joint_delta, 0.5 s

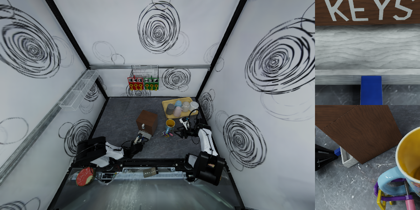R joints -20 66 43 -64 -63 -53, 211 -221 174, 32 82 -47, 68 -55 -49, 60. L joints -69 89 13 28 -37 -31, 190 81 13, 75 -30 -59, -40 -92 -4, 9. Camera -121 -57 892, 64 -1 -77, -1 -100 1

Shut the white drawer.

R500500500500500500501 L542670493834494598499
